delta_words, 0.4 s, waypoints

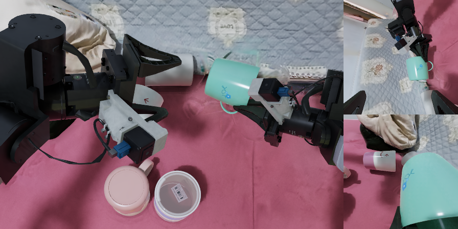R 133 611 271, -84 35 41, 40 -9 91, 6. L -9 438 222, 90 35 26, -21 87 -44, 92. Camera 744, 0 92 38, 100 0 0

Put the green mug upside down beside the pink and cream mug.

R left 15 up 63 near 49 tipaway 38 cw 2 tipright 16 close 5 L tipaway 0 open 1
